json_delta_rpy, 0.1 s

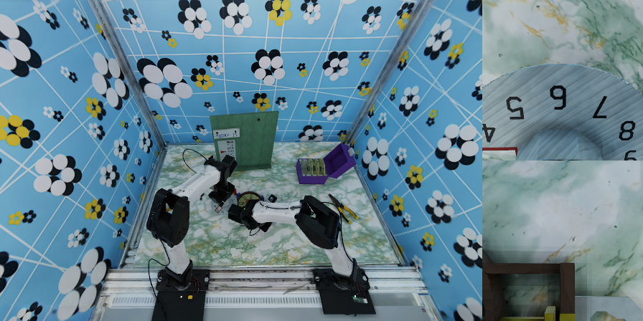R 248 -34 25, 45 -39 -80, -65 -76 0, 15. L 295 157 98, 0 -1 -100, 80 -60 1, 46. Camera -129 66 893, 64 1 -77, 0 -100 -2

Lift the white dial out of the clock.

{"right": {"grip": 0.00}, "left": {"position": {"x": -2.6, "y": 13.6, "z": -4.4}, "rotation": {"roll": 0.0, "pitch": -0.1, "yaw": 0.5}, "grip": 0.00}}
